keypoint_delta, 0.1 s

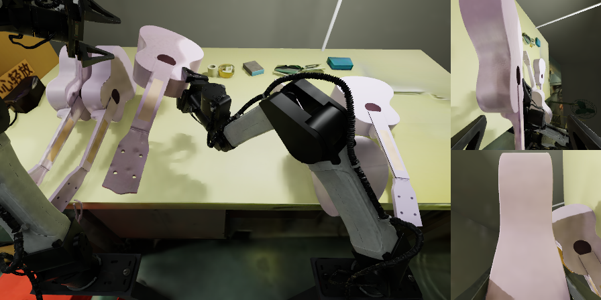R -128 357 576, -53 -18 83, -40 92 -5, 65. L -274 221 537, 77 43 48, 50 -86 -4, 93. Camera 549, 0 77 64, 100 0 0

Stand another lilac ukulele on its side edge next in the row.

R500473497490515489516436499 L502502498502496498501505494
